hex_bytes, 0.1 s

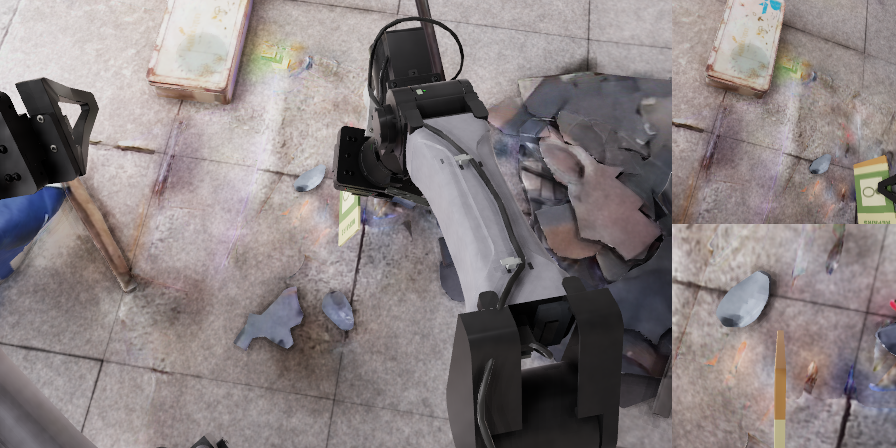R 26 695 321, -29 94 19, 95 31 -3, 3. L -229 417 246, 19 64 74, 95 -30 2, 84. Camera 809, 0 94 35, 100 0 0

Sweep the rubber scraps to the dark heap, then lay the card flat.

8726EE88980B80481AFFF800800800800800800164
